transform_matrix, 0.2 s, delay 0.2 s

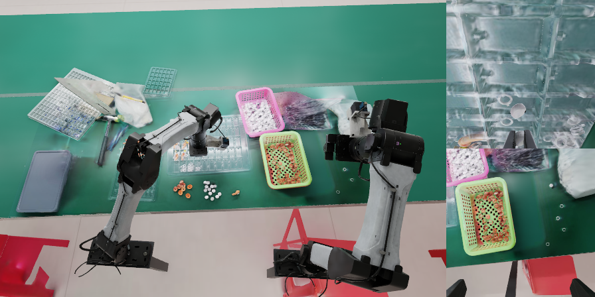R 275 -355 321, 46 0 -89, -1 -100 -1, 95. L 382 85 31, -1 8 -100, -99 -13 0, 10. Camera -85 -42 976, 46 3 -89, 6 -100 0
right matrix: 0.890 -0.012 0.455 0.275 -0.016 -1.000 0.004 -0.355 0.455 -0.011 -0.890 0.321; gripper: 0.095
left matrix: 0.134 -0.991 -0.013 0.382 -0.988 -0.134 0.079 0.085 -0.080 0.003 -0.997 0.031; gripper: 0.010

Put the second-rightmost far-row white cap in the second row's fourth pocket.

right matrix: 0.890 -0.012 0.456 0.275 -0.016 -1.000 0.004 -0.355 0.455 -0.011 -0.890 0.321
left matrix: 0.137 -0.990 -0.017 0.383 -0.987 -0.138 0.082 0.087 -0.083 0.006 -0.997 0.020; gripper: 0.007
